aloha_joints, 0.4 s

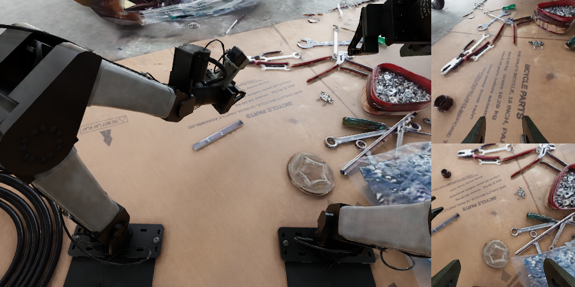R joints -12 76 98 -84 -7 -12, 270 -265 307, 48 2 -88, 3 -100 -1, 92. L joints -29 97 44 23 20 14, 369 -38 110, 56 -69 -46, -79 -61 -6, 42. Camera -78 11 549, 53 1 -85, 2 -100 0
[-0.507, 1.686, 0.776, 0.407, 0.341, 0.248, 0.46, -0.208, 1.322, 1.703, -1.470, -0.122, -0.203, 1.00]

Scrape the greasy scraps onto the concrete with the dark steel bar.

[-0.399, 1.456, 0.467, 0.540, 0.458, 0.335, 0.46, -0.208, 1.322, 1.703, -1.470, -0.122, -0.203, 1.00]
